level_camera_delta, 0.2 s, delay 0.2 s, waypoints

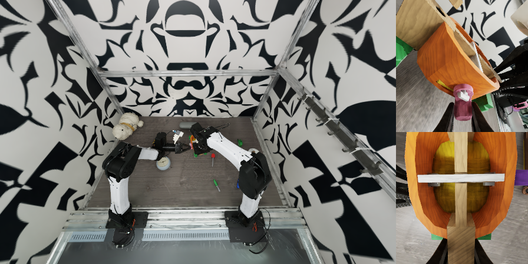R 22 672 393, -7 97 25, 96 -1 28, 26. L -57 703 433, 99 15 7, 16 -75 -64, 19. Camera 801, 0 78 63, 100 -1 0

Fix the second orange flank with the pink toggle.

R498502499499498500474 L497504505532498512481
